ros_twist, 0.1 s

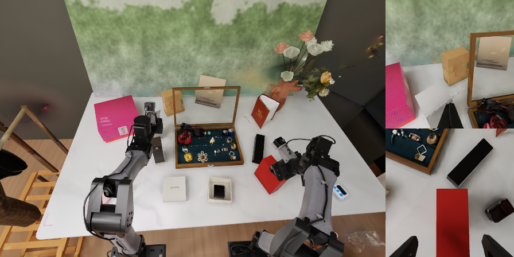R 281 -346 192, 51 9 -86, 39 -91 14, 77. L 523 178 240, 97 -13 -22, -14 -99 0, 0. Camera -71 43 879, 63 -4 -78, -4 -100 2

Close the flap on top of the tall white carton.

right_twist: {linear: {x: 0.000, y: 0.000, z: 0.000}, angular: {x: 0.00, y: 0.00, z: 0.00}}
right_gripper: {position: 0.077}
left_twist: {linear: {x: 0.065, y: 0.042, z: 0.018}, angular: {x: 0.00, y: -0.03, z: 0.00}}
left_gripper: {position: 0.000}
